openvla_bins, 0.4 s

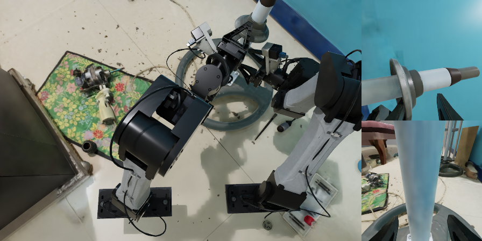R 212 -205 712, -76 -60 24, 65 -73 20, 64. L 165 -226 541, 56 -83 -4, -13 -4 -99, 39. Camera 859, 2 -26 -96

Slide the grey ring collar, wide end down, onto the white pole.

155 151 125 121 136 126 181 118 148 143 115 118 130 112
